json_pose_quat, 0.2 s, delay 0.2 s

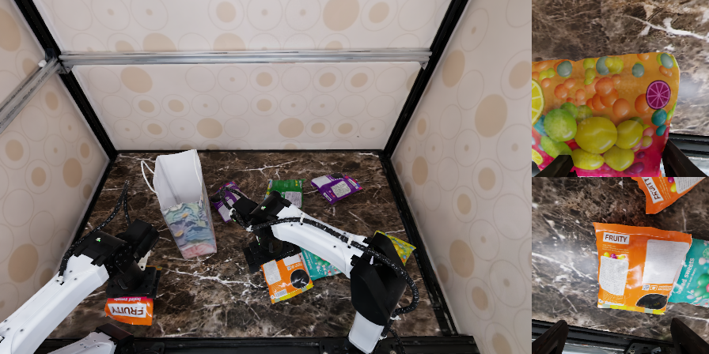R 214 -84 121, 5 -8 -100, 37 -93 9, 94. L 134 262 114, 2 8 -100, 1 -100 -8, 67. Camera -129 -57 884, 64 -1 -77, -1 -100 0
{"right": {"position": [0.214, -0.084, 0.121], "rotation": [0.043, 0.981, 0.187, 0.017], "gripper": 0.094}, "left": {"position": [0.134, 0.262, 0.114], "rotation": [0.042, -0.999, -0.005, -0.011], "gripper": 0.067}}

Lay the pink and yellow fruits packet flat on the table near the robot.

{"right": {"position": [0.211, -0.087, 0.121], "rotation": [0.050, 0.981, 0.185, 0.007]}, "left": {"position": [0.165, 0.302, 0.097], "rotation": [0.046, -0.999, -0.001, -0.005], "gripper": 0.063}}
